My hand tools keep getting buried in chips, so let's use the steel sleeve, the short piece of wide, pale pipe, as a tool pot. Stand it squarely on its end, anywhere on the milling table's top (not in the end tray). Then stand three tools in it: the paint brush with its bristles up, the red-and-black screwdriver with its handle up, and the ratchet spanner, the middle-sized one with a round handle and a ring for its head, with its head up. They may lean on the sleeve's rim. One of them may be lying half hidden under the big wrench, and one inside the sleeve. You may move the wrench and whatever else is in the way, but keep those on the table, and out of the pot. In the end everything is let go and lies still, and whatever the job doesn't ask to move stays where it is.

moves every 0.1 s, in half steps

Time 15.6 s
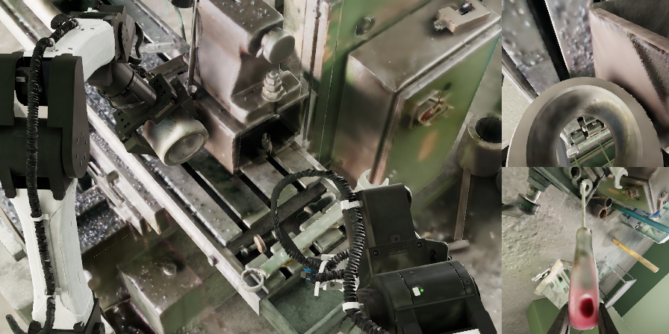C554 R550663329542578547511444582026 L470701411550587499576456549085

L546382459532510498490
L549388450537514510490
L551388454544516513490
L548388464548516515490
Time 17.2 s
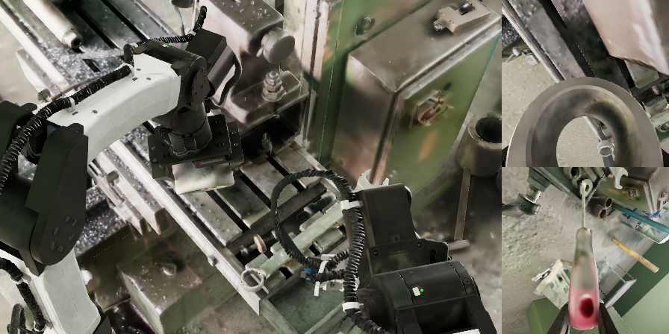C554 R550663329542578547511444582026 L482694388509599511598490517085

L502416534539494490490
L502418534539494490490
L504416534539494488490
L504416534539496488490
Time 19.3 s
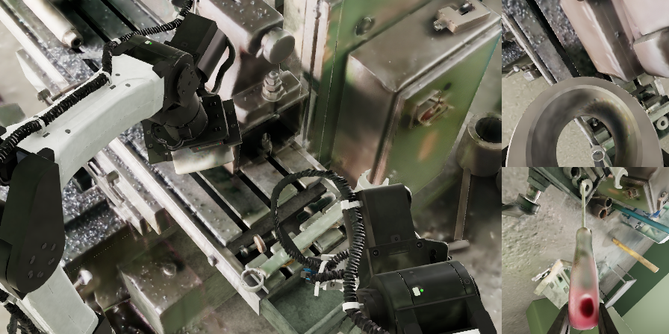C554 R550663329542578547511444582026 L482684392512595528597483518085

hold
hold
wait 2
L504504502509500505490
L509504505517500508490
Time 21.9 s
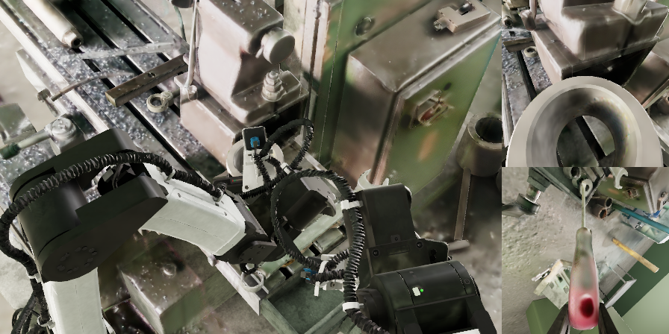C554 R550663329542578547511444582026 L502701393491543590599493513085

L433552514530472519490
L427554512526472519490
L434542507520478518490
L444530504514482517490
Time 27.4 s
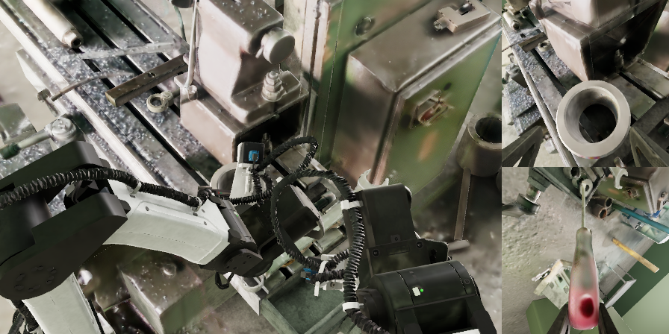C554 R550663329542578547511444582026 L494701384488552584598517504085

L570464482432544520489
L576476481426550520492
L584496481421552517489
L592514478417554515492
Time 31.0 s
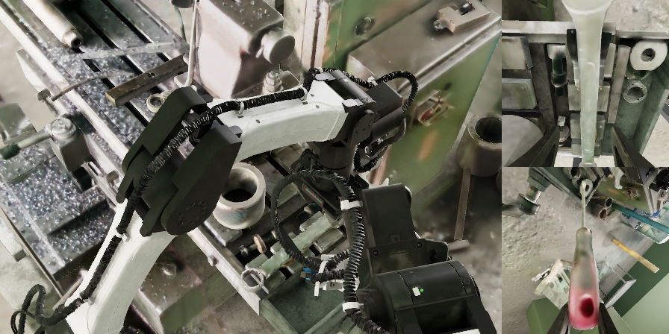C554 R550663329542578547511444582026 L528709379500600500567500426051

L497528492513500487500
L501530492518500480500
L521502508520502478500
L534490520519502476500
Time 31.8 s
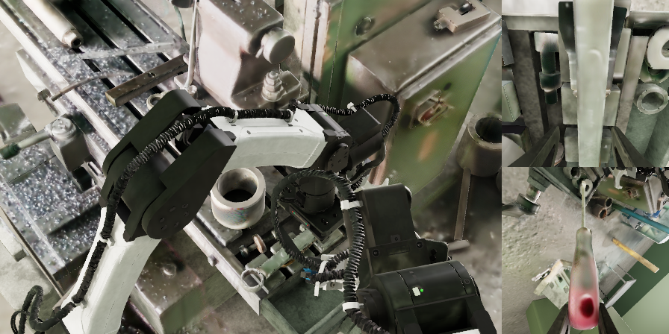C554 R550663329542578547511444582026 L525718377506600505568499426051

L515502506509502491500
L515502506509502493500
L515496506509502493500
L515490508507502493500
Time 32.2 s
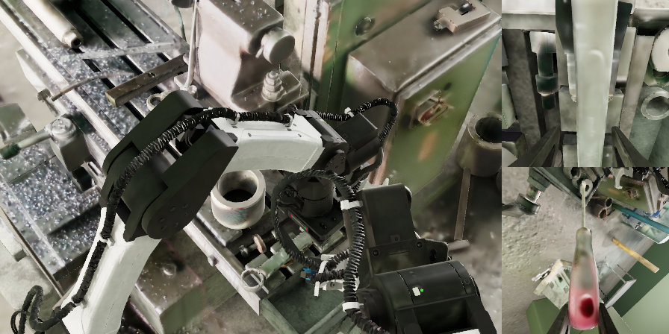C554 R550663329542578547511444582026 L525720377507600506568499426051

L515488506508502495500
L513488507508502495500
L513488505506502495500
L513488505506502495500
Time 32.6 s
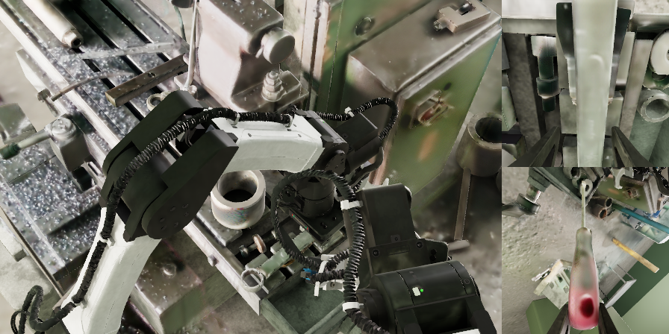C554 R550663329542578547511444582026 L525720377508599506568499426051

L510488503506502495500
L508488503
L508490499
L504492498
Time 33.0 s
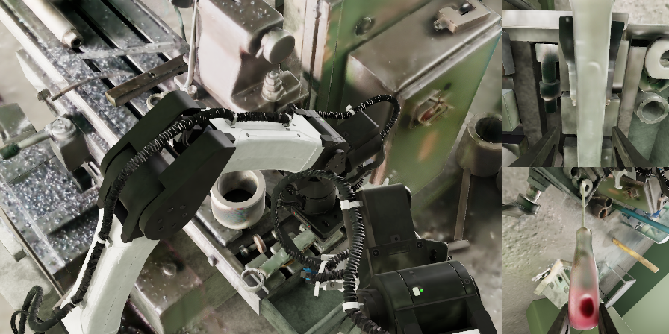C554 R550663329542578547511444582026 L527719378510599509567500426051

hold
hold
hold
hold
hold
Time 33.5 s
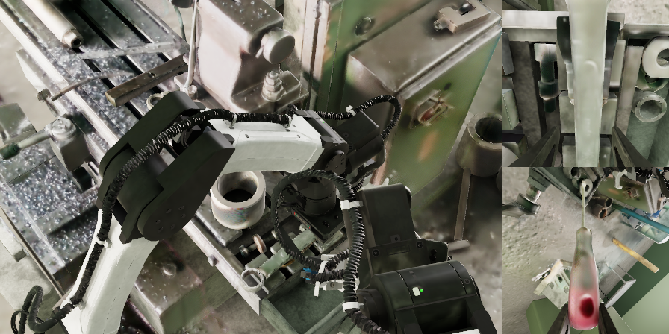C554 R550663329542578547511444582026 L527719377510599509567500426051

L500500500500500502460
L500500500500500500460
L500500500500500500470
L500500502500500500479
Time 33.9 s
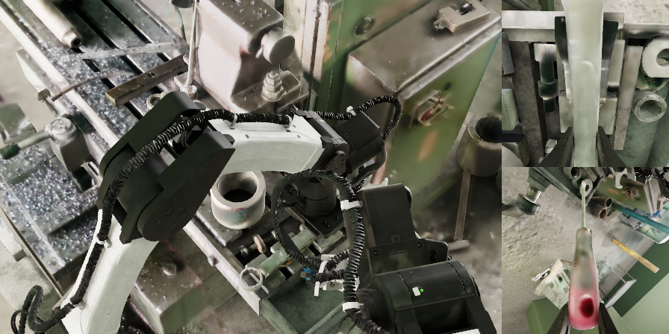C554 R550663329542578547511444582026 L527719377510599509567500426022

L500500502500500500479
L500500502500500500479
L500482502
L502462504
L503432508500496500490
L506402513500494500490
L512396537502480496490
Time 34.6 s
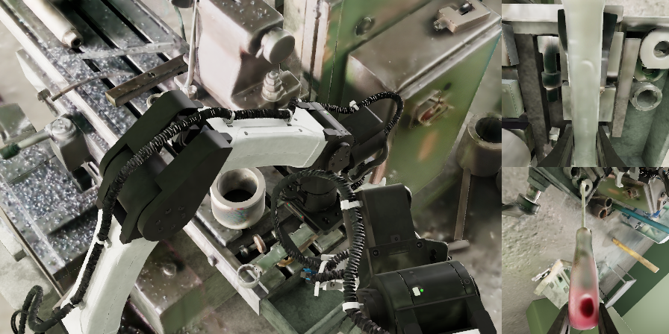C554 R550663329542578547511444582026 L526714377507600506567500426022

L512402557503468494490
L498440577504454496490
L480480595500446500490
L466524596496450504490
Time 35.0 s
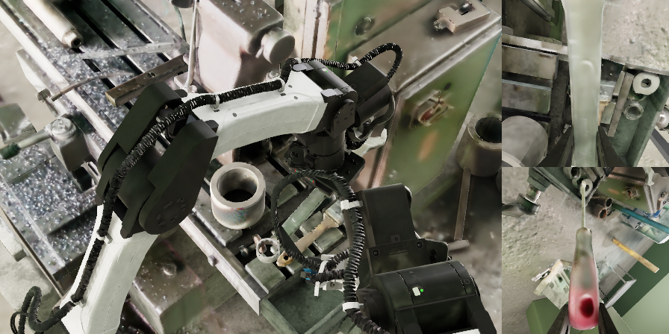C554 R550663329542578547511444582026 L528704388510599511580498440022

L464552591495458507490
L471550568495470507490
L488532556498480502490
L502506540504488498490
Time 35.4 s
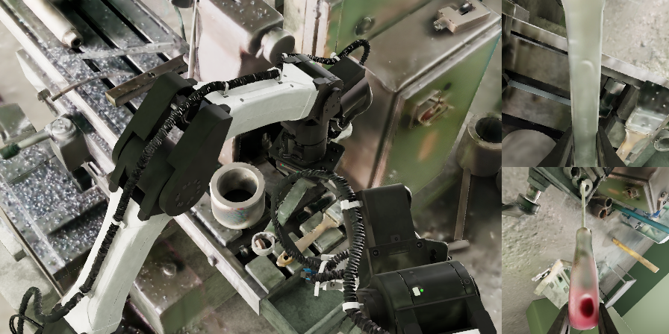C554 R550663329542578547511444582026 L522713396504600508588501452022

L509494529506494495490
L509492523504494496490
L507492523504494496490
L507492523504496496490
L507492523504496496490
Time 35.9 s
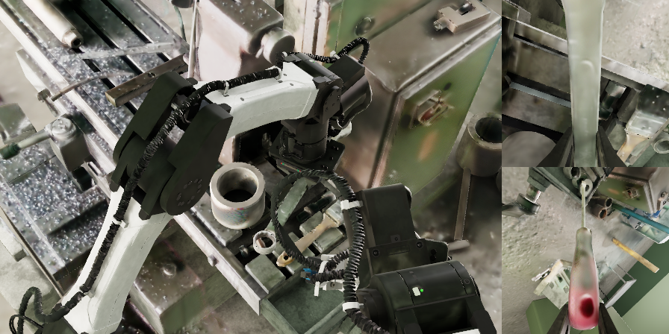C554 R550663329542578547511444582026 L523712397504600509588500453022

L506494519
L504498514
L500504504
L500506498
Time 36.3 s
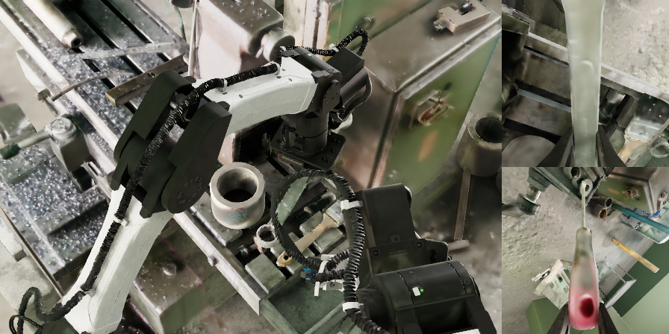C554 R550663329542578547511444582026 L523711400506599510589500455022

L500504498
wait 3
L494512503
L487522508
L483530510
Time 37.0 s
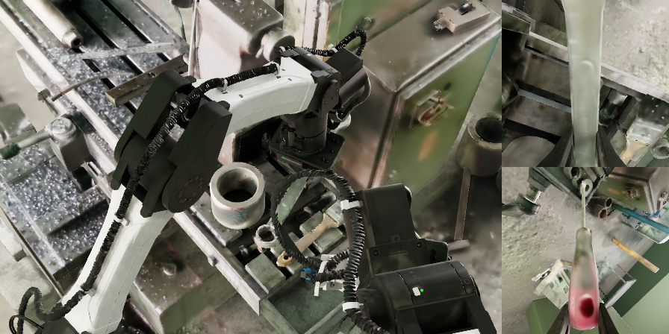C554 R550663329542578547511444582026 L522712400505599510590500455022

L485534508
L488538501
L496538496
L500536496
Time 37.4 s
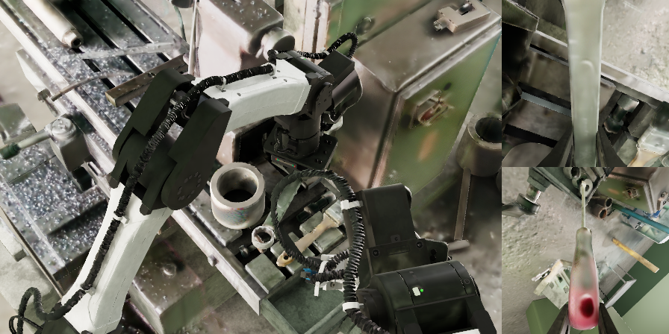C554 R550663329542578547511444582026 L520715401505599510590500457022

L502534498
L500534498
L500532496
L500526496
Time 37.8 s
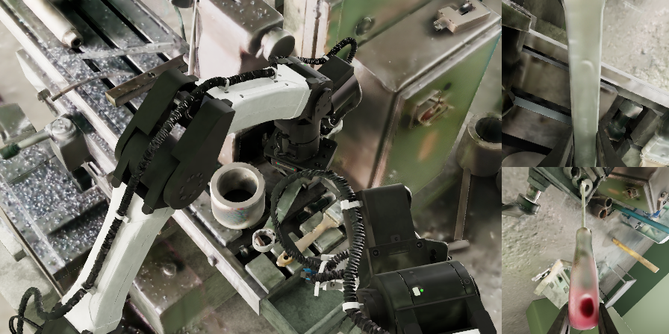C554 R550663329542578547511444582026 L521718402505599510590500457022

L500522496
L500518496
L497516494
L497516494
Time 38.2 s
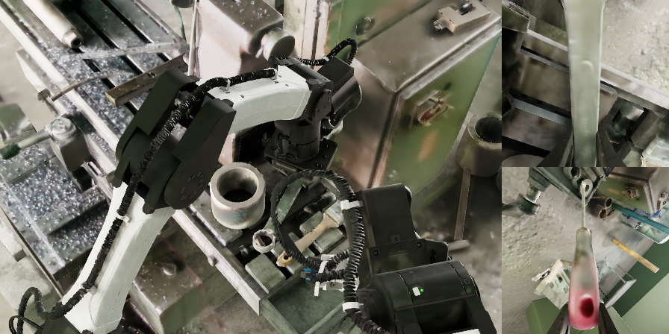C554 R550663329542578547511444582026 L521719402505599510590500457022

L497516494
L497512494
L500506498
hold
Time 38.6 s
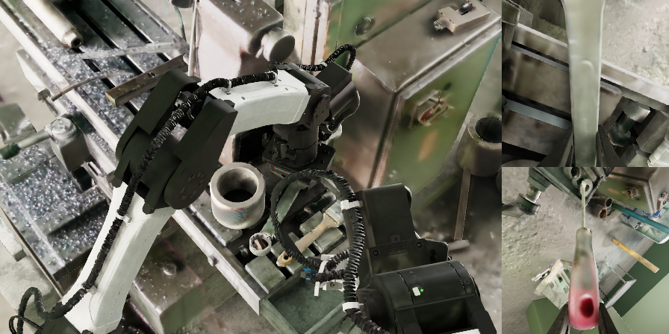C554 R550663329542578547511444582026 L520720401505599509589500455022

hold
hold
L502500502502500500521
L502500502502500500521
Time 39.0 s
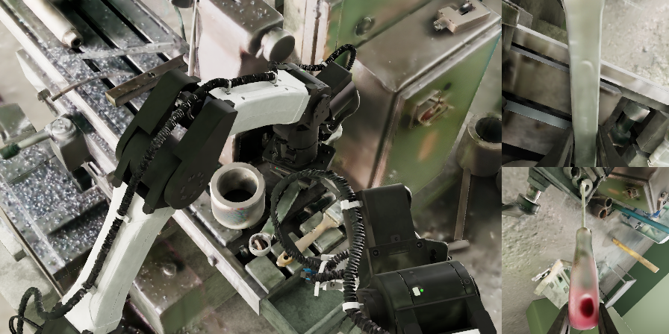C554 R550663329542578547511444582026 L521720402505599510589500455033

L500500500500500500517
L495500492
L493502491
L493502491
L493482491
L495464492
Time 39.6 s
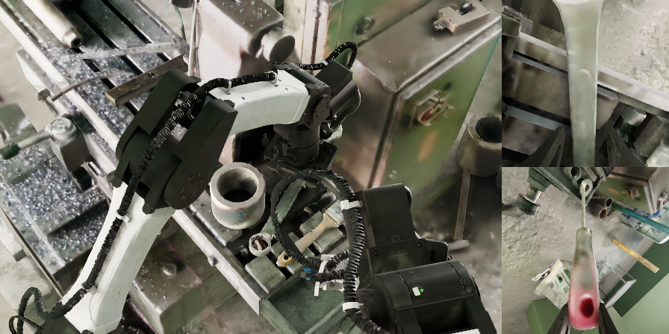C554 R550663329542578547511444582026 L521720402506599511589500455042

L500440486498502502500
L510416483500506500500
L528418459504518498508
L543426439506532497508
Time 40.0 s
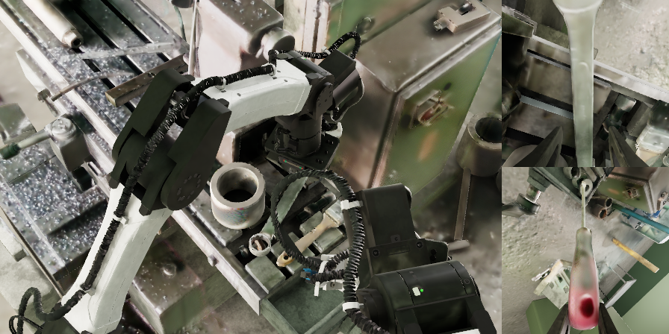C554 R550663329542578547511444582026 L522713401507599511588500452047

L561450415506544495510
L568478402506552497507
L551498416504544500507
L541502439504536498500
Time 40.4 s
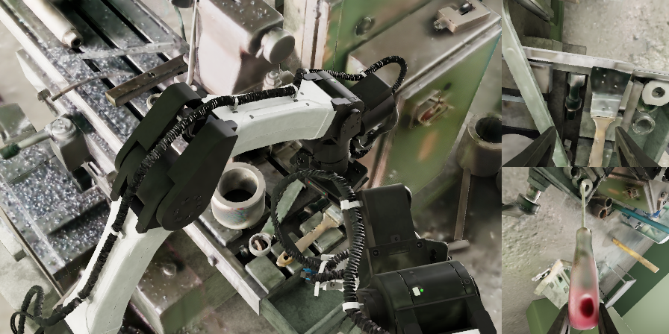C554 R550663329542578547511444582026 L531711387509599511574501433058

L529492473505520493500
L519486490505512493500
L513482494505506493500
L511482495503504494500
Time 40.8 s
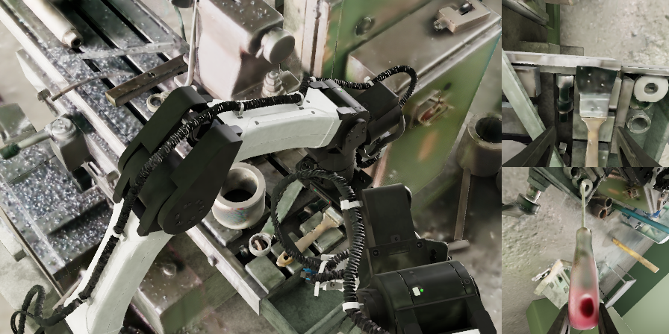C554 R550663329542578547511444582026 L533711385510599511570501429059

L509482493503504494500
L509482493503504494500
L509484493503502494500
L509490495
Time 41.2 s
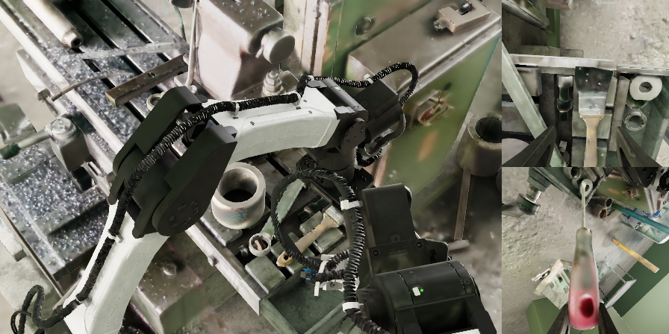C554 R550663329542578547511444582026 L533709385512599512569501428059

L506498495
L502504498
L500504498
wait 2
L502520500498500502500
L506534499
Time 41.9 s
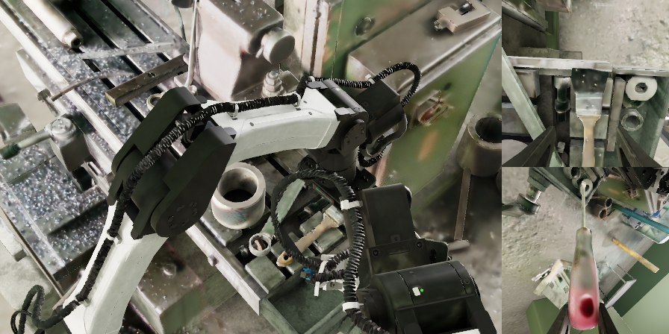C554 R550663329542578547511444582026 L534709385513598513569500427059

L508544499498502502500
L508550497
L504554500
L502558500496502504500
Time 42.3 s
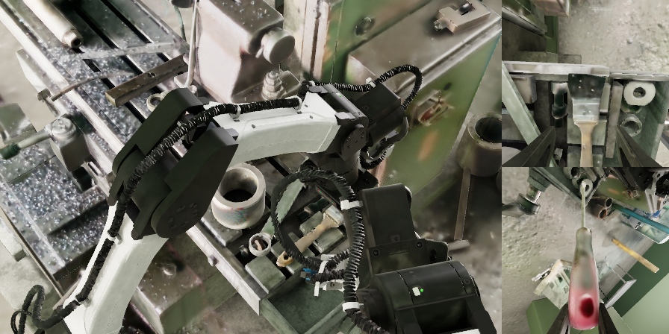C554 R550663329542578547511444582026 L536710385515598514568500427059

L500562498495502507500
L498562498495502507500
L498560498495502507500
L498558498495502507500
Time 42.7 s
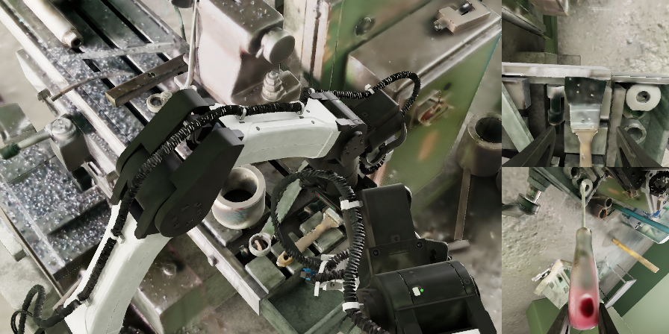C554 R550663329542578547511444582026 L536714385516598514568499427059

L498552498495500507500
L496548498495500509500
L494544497495500509500
L494542497495500509500
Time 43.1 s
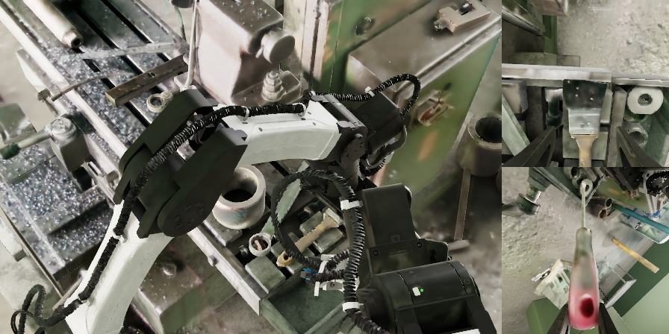C554 R550663329542578547511444582026 L536715385516598514568499427059

L494540497495500509500
L494540497495500509500
L494534497497500506500
L498516500
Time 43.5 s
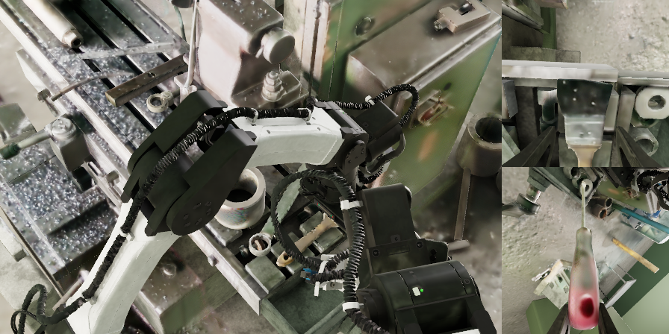C554 R550663329542578547511444582026 L535720384513599511568500427059

hold
hold
hold
hold
L500500500500500500460
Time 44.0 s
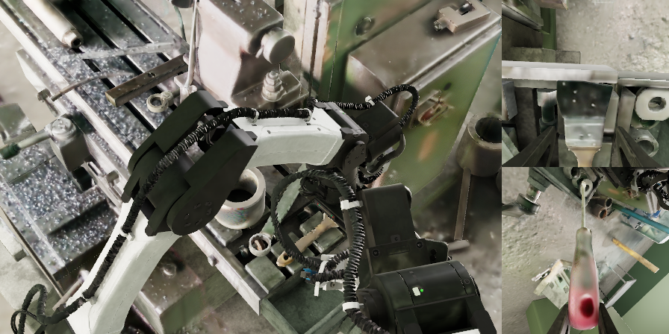C554 R550663329542578547511444582026 L536720384513598512568500427049

L498500500500500500460
L500500500500500500462
L498500500500500500466
L498500500500500500466
